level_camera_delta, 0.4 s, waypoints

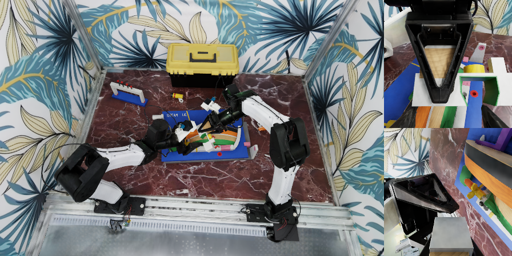R 48 819 455, -83 48 -29, 44 88 20, 30. L 24 830 437, 89 30 33, 33 4 -94, 73. Camera 979, 1 87 50, 100 -1 0

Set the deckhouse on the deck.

R500500500500500500471 L512494513502497498501
